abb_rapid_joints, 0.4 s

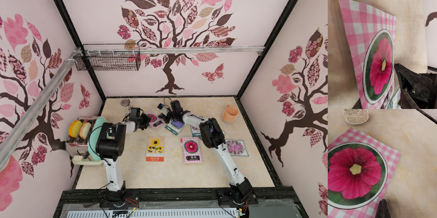R joints 30 153 121 -7 -30 -23, 534 100 13, 33 77 -55, 92 -39 0, 0. L joints -8 115 65 5 24 -64, 478 168 41, 58 -48 -65, 45 -48 75, 43. Camera -129 73 881, 65 -1 -76, -2 -100 -1
T_ROB_R: MoveAbsJ [29.9,153.0,120.8,-6.7,-30.5,-22.8], vmax, fine, tool0;
T_ROB_R: g_MoveTo 0.0;
T_ROB_L: MoveAbsJ [-8.2,114.5,64.8,5.1,24.3,-63.8], vmax, fine, tool0;
T_ROB_L: g_MoveTo 42.8;

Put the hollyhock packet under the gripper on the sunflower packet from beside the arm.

T_ROB_R: MoveAbsJ [30.1,153.5,120.9,-7.6,-30.3,-22.6], vmax, fine, tool0;
T_ROB_L: MoveAbsJ [-8.2,113.0,65.0,6.4,25.6,-63.7], vmax, fine, tool0;
T_ROB_L: g_MoveTo 41.9;
